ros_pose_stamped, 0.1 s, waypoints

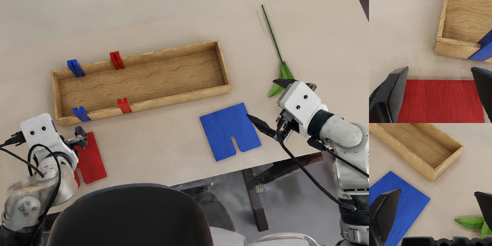R 268 -216 94, 65 54 -53, 71 -68 18, 81. L 268 192 35, 68 17 -71, 24 -97 1, 65. Camera 70 -32 682, 28 -4 -96, -14 -99 0
right_pose: {position: {x: 0.2682, y: -0.2156, z: 0.0940}, orientation: {x: -0.788, y: -0.381, z: -0.470, w: 0.115}}
right_gripper: {position: 0.0806}
left_pose: {position: {x: 0.2684, y: 0.1921, z: 0.0348}, orientation: {x: -0.918, y: -0.113, z: -0.377, w: 0.044}}
left_gripper: {position: 0.0655}

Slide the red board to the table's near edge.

left_pose: {position: {x: 0.2709, y: 0.1892, z: 0.0251}, orientation: {x: -0.927, y: -0.108, z: -0.357, w: 0.043}}
left_gripper: {position: 0.0652}
